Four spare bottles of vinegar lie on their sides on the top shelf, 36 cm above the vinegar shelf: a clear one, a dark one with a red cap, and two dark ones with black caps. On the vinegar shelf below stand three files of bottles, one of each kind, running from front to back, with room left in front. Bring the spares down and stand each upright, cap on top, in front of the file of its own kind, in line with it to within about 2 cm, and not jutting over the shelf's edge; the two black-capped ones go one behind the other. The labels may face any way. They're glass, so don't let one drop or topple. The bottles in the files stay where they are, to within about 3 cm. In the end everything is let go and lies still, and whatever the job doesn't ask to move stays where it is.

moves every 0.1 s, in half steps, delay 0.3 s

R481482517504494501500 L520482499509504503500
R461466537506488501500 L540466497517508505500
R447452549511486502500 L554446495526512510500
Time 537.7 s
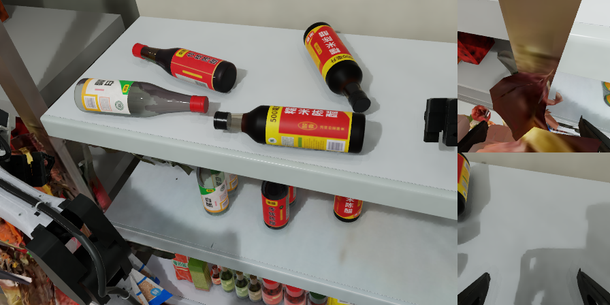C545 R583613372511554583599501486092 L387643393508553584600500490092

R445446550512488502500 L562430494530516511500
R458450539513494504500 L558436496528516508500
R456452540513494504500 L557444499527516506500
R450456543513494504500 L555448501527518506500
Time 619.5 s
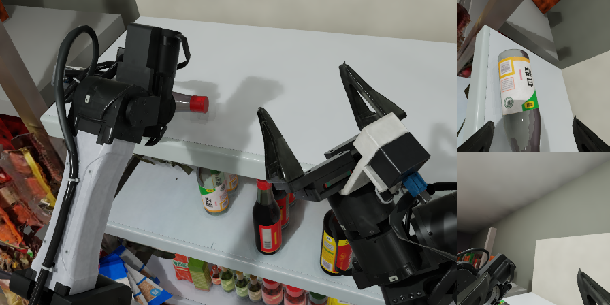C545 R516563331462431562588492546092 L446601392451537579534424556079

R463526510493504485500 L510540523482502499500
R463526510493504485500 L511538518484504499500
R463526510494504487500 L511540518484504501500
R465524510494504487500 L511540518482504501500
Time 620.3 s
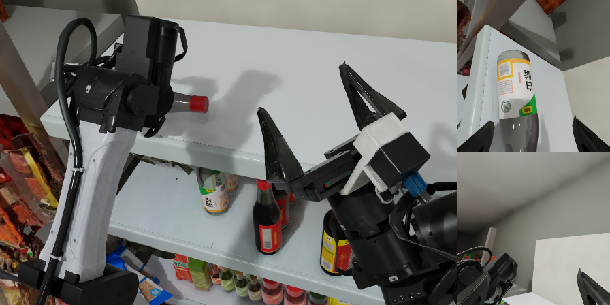C545 R516563331462431562588492546092 L446600394450538578530424557079

R465524510494504487500 L509540519484504503500
R463526510493504485500 L509540519482504503500
R463526510493504485500 L509544517480504503500
R463524510494504487500 L509544517480504503500
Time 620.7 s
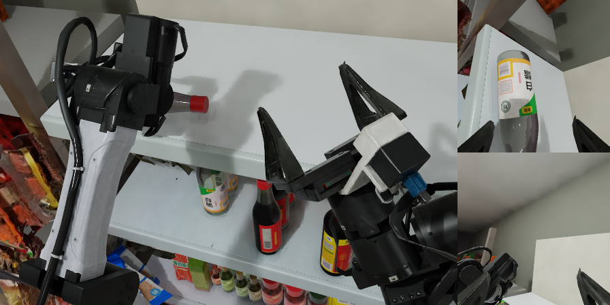C545 R516563331462431562588492546092 L446600395450538578530423556079

R465524510494504487500 L511544516480504503500
R463526510493504485500 L511544516480504503500
R463526510493504485500 L511544516480504503500
R463526510494504487500 L511544516480504503500
R465524510494504487500 L511544516480504503500
R463526510493504485500 L509536517484504503500
R463526510493504485500 L507534515486502502500
R463526510493504485500 L506532513486502502500
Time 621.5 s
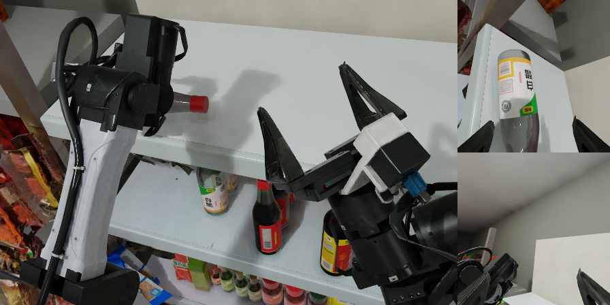C545 R516563331462431562588492546092 L446601395450540577530424558079

R465524510494504487500 L506532513486502502500
R465524510494504487500 L508532513486502502500
R463526510493504485500 L508532513486502502500
R463526510493504485500 L509532515486502502500
R463526510494504487500 L509532515486502502500
R465524510494504487500 L508530513488502502500
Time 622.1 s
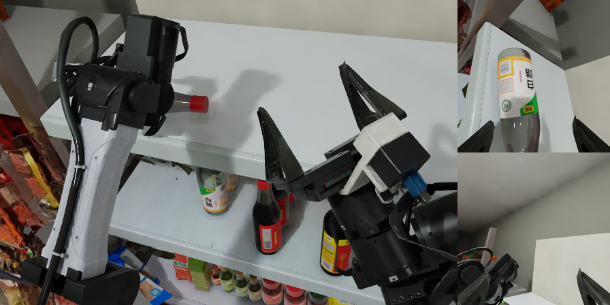C545 R516563331462431562588492546092 L446602395451540577530425558079

R463526510493504485500 L506530513488502502500
R463526510493504485500 L506530513488502502500
R463526510493504485500 L499542518483498497500
R465524510494504487500 L489554522480496491500
R465524510494504487500 L481568532471494486500
R463526510493504485500 L478574538465494485500
R463526510493504485500 L477570546462498488500
R463526510494504487500 L482562550464504490500
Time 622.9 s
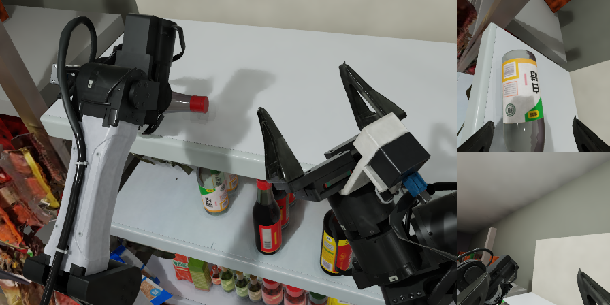C545 R516563331462431562588492546092 L442605396448545573526427564079

R465524510494504487500 L490550540470506493500
R463526510493504485500 L495544531473510496500
R463526510493504485500 L496540527475510498500
R463526510493504485500 L494538525478508500500
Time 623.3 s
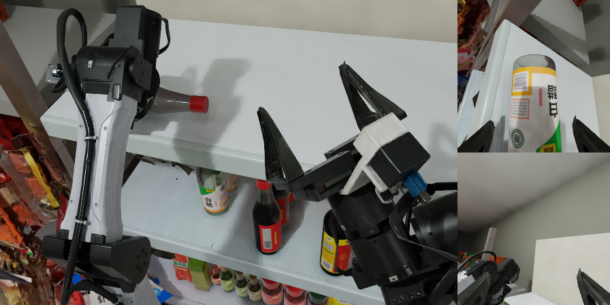C545 R516563331462431562588492546092 L437612402448558563520437575079

R465524510494504487500 L496540525478508500500
R465524510494504487500 L497538521480506499500
R463526510493504485500 L495534519482506501500
R463526510493504485500 L493534517484504501500
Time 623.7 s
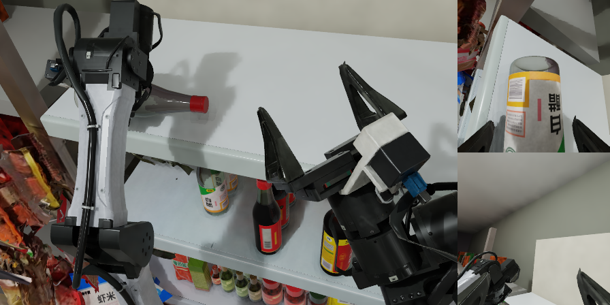C545 R516563331462431562588492546092 L435614405449562560521441578079

R463524510494504487500 L496530515486504500500
R465524510494504487500 L500524514490504502500
R463526510493504485500 L505518515492504501500
R463526510493504485500 L504522513492504501500
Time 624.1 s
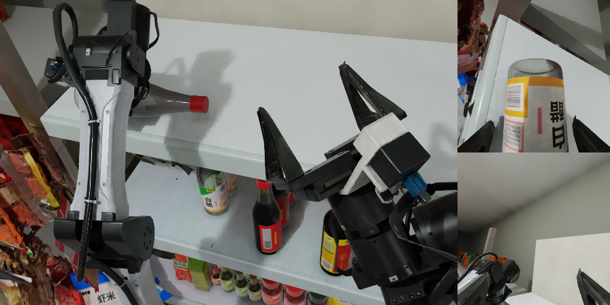C545 R516563331462431562588492546092 L434615405449563558521444580079

R463526510493504485500 L504524510490504502500
R465524510494504487500 L504524510488504502500
R465524510494504487500 L503526506488504500500
R463526510493504485500 L503526506488502500500
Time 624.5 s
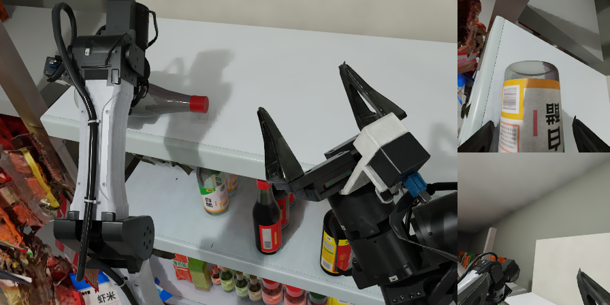C545 R516563331462431562588492546092 L434615407449562560522442578079

R463526510493504485500 L503526506488502500500
R463524510494504487500 L503526506488502500500
R465524510494504487500 L503526506488502500500
R463526510493504485500 L503526506488502500500
R463526510493504485500 L504522510490502500500
R463526510494504487500 L503520508492502499500
R465524510494504487500 L504518510492502499500
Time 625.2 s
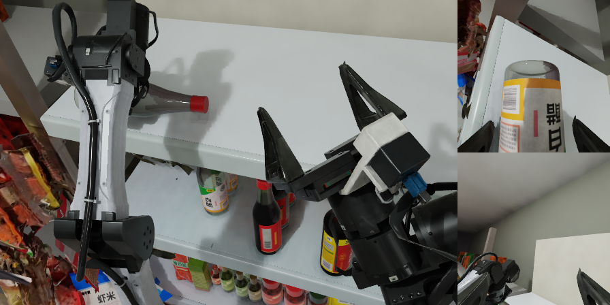C545 R516563331462431561588492546092 L434615406449563559522443579079

R463526510493504485500 L503518508492502499500
R463526510493504485500 L503518508494502499500
R463526510494504487500 L503518508494502499500
R465524510494504487500 L503518506492502499500
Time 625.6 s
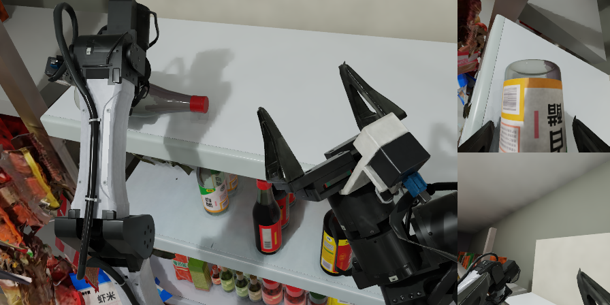C545 R516563331462431561588492546092 L434616407449563559522444580079

R463526510493504485500 L503518506492502499500
R463526510493504485500 L503518506494502499500
R463526510493504485500 L503518506494502499500
R465524510494504487500 L503518506492502499500
R465524510494504487500 L503518506492502499500
R463526510493504485500 L503518506492502499500
R463526510493504485500 L503518506494502499500
R463526510494504487500 L503518508494502499500
R465524510494504487500 L503518506492502499500
R463526510493504485500 L502530510490504500500
R463526510493504485500 L501540516486506498500
R463526510493504485500 L499544516483506497500
R465524510494504487500 L498540512485506496500
R465524510494504487500 L500536514488506498500
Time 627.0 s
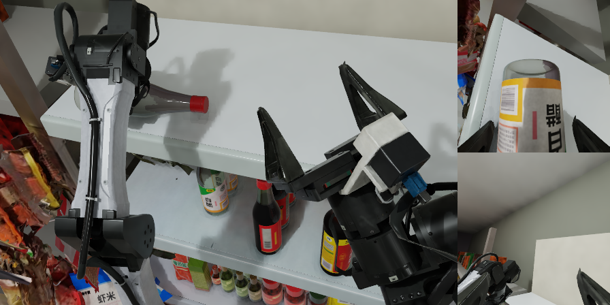C545 R516563331462431561588492546092 L434617408450564558522444580079

R463526510493504485500 L504534512488504498500
R463526510493504485500 L503530508489504498460
R463526510494504487500 L503530508489504498460
R465524510494504487500 L505532507489504498460
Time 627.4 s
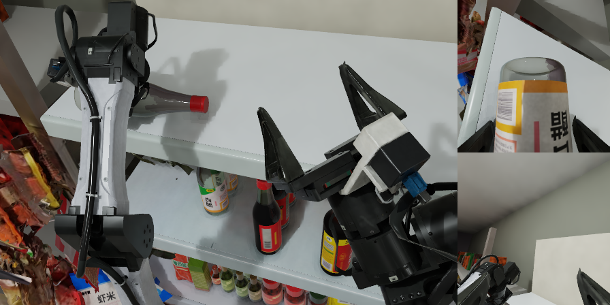C545 R516563331462431561588492546092 L434618409451565558523445581073

R463526510493504485500 L505532507489502498460
R463526510493504485500 L507530505488502498460
R463526510493504485500 L507530505488502498490
R465524510494504487500 L502512502496502499490
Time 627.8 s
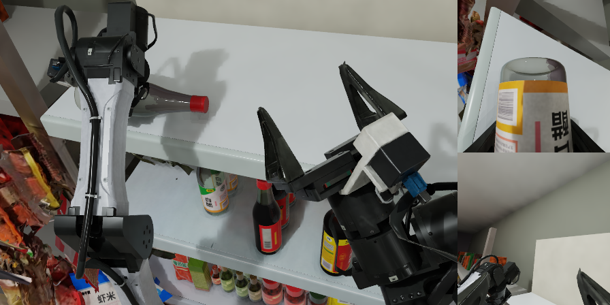C545 R516563331462431561588492546092 L434618409451565558523445580065

R465524510494504487500 L498494498502500500490
R463526510493504485500 L495472493511494502490
R463526510493504485500 L489448486521490505490
R463526510494504487500 L488426474534484507490
R465524510494504487500 L486406464546478509490
R463526510493504485500 L488412463544480507490
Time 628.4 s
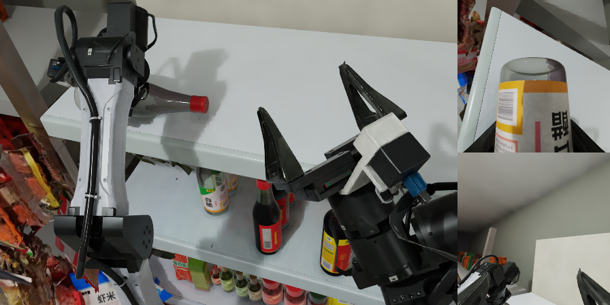C545 R516563331462431561588492546092 L433618408451565558523446581065

R463526510493504485500 L483426458533482505490
R463526510493504485500 L478444463525484504490
R465524510494504487500 L481454473521488503490
R465524510494504487500 L484458476521490503490
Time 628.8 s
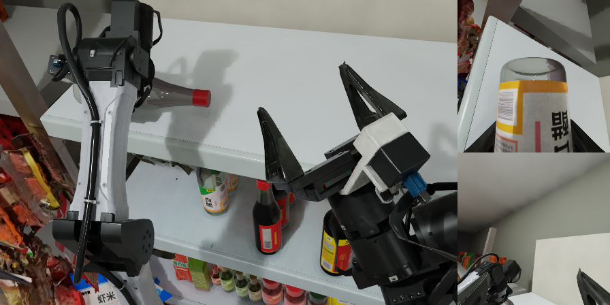C545 R516563331462431561588492546092 L434613407447557562521438575065

R463526510493504485500 L486458476518490501490
R463526510493504485500 L486456476518490501490
R463526510494504487500 L486454476518490501490
R465524510494504487500 L487450480523492502490
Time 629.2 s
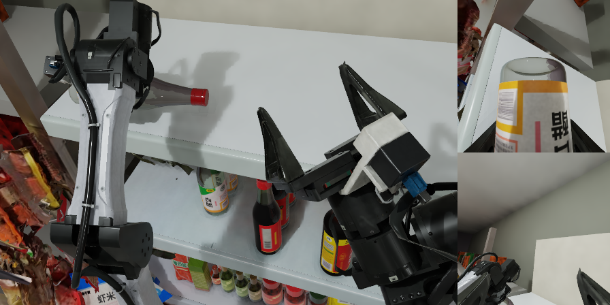C545 R516563331462431561588492546092 L434612407446557562521437575065

R463526510493504485500 L487450480523492502490
R463526510493504485500 L487452480521492503490
R463526510493504485500 L486456476519492503490
R465524510494504487500 L486456476519492503490
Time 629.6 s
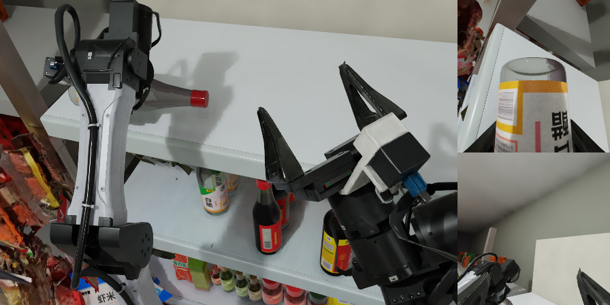C545 R516563331462431561588492546092 L434612407446557562520437575065

R465524510494504487500 L486456476519492503490
R463526510493504485500 L486456476519492503490
R463526510493504485500 L486456476519492503490
R463526510494504487500 L486462478516492501490
R465524510494504487500 L491472483512494500490
R463526510493504485500 L495488495506496501490
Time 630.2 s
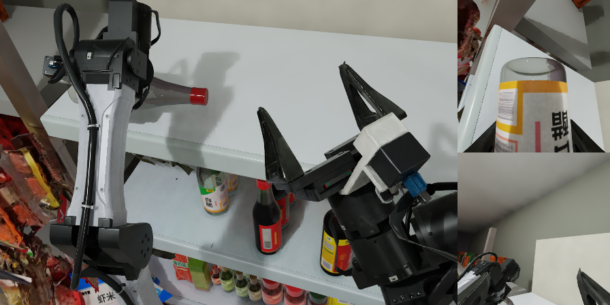C545 R516563331462431561588492546092 L433610406445554563520435573065

R463526510493504485500 L501496504
R463526510493504485500 L501500506
R465526510494504487500 L503500506
R465524510494504487500 L503500506
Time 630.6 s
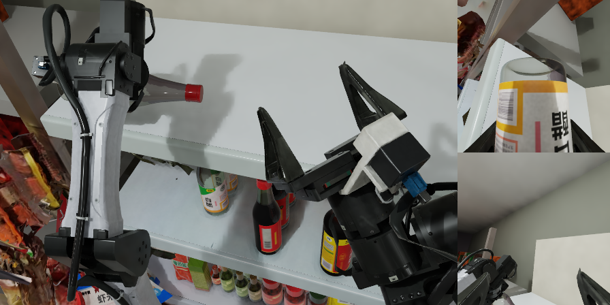C545 R516563331462431561588492546092 L432607403443551564519432571065

R463526510493504485500 L503500506
R463526510493504485500 L501500506
R442530516501502480500 L524506512502512489490
R423534523508502472500 L548512520505524479490
R411536527513498469500 L573514524507536470490
R405536526515494467500 L587516522506544464490
R409532525517490467500 L594512517504548461490
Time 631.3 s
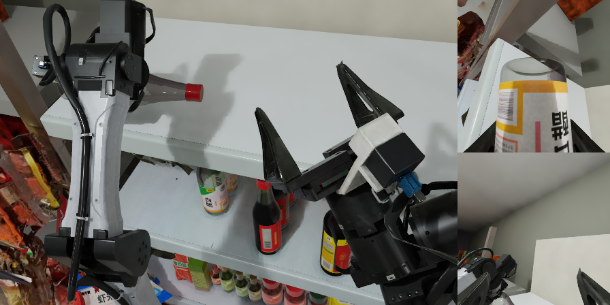C545 R513563332460431560589487544092 L433607404445551566519430569065

R415526526519488466500 L597508512503550459490
R421528527518486465500 L603502509505554459490
R422534529518484463500 L608496504505556457490
R424538533516482459500 L613494496503556457490
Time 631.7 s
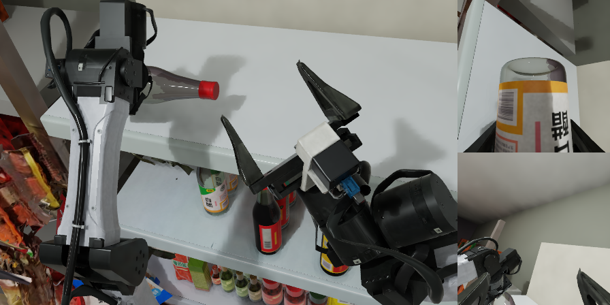C545 R501566336447432550584465541092 L445608406470556577521425563065

R431538536516482459500 L614492491503558455490
R442544542511482458500 L618488489503558455490
R449550547509482456500 L621488484500560453490
R468554550505482455500 L621486482498560454490
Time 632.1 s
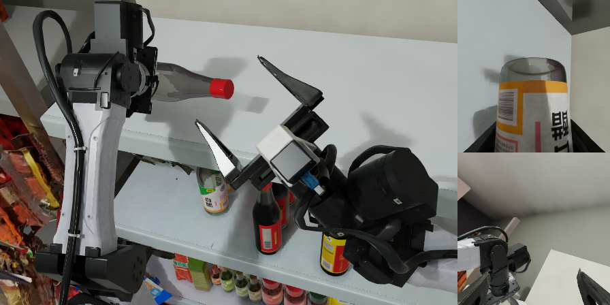C545 R495568340433437540575447540092 L455607405493557582521420557065

R482554550503482455500 L620486478496564454490
R505562552499484456500 L613484473496564454490
R521568553495486456500 L604480467496566454490
R528576558489488457500 L591478452495564458490
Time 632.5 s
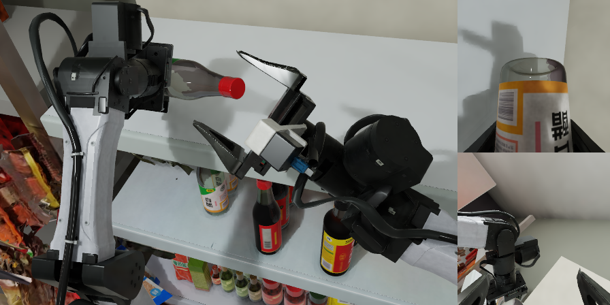C545 R494572347417452530556427538092 L469606403523555580519417552065

R531574556486490462500 L578472443495562460490
R531568554485492468500 L568470436498558464490
R530566560483492470500 L576470431498558466490
R527564566481492473500 L582472432498558466490
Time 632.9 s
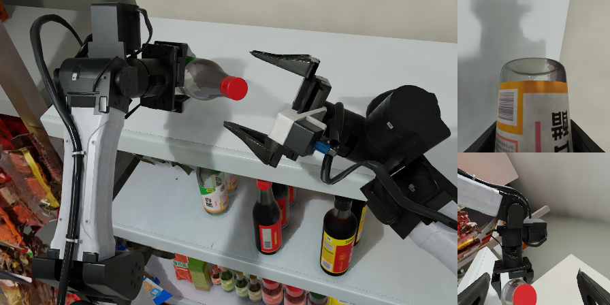C545 R500579354409468527541417538092 L477605400545552573517415550065

R522560569482494475500 L581474438497556468490
R511548555483496483500 L565478453495546472490
R512540547488498486500 L564482457496544474490
R516536546488500490500 L562484457494544475490
